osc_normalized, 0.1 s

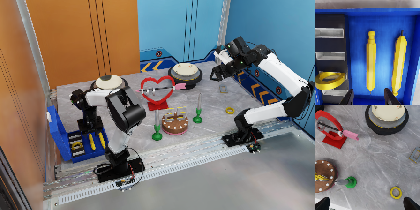R 185 -237 267, 67 19 -72, 26 -97 -1, 94. L 184 398 70, 17 9 -98, 6 -99 -8, 41. Camera -760 404 920, 75 -26 -60, -33 -94 0

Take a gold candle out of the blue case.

[0.000, 0.000, 0.000, 0.000, 0.000, 0.000, -1.00, 0.000, 0.000, -0.056, -0.028, 0.046, -0.001, 0.14]
